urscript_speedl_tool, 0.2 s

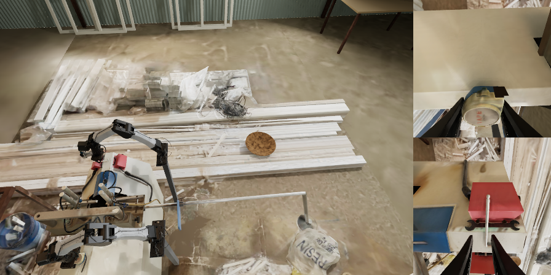R -816 1374 847, -18 98 -4, -9 3 100, 31. L -749 1384 189, -7 100 1, -5 -1 100, 59. Camera 1414, 0 79 61, 100 0 0

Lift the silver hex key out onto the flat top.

speedl(in_tool([0.000, -0.001, -0.002, 0.00, 0.00, 0.00]), a=5) # right
rq_move(171) # right
speedl(in_tool([-0.001, 0.000, -0.002, 0.02, 0.00, 0.03]), a=5) # left
rq_move(123) # left
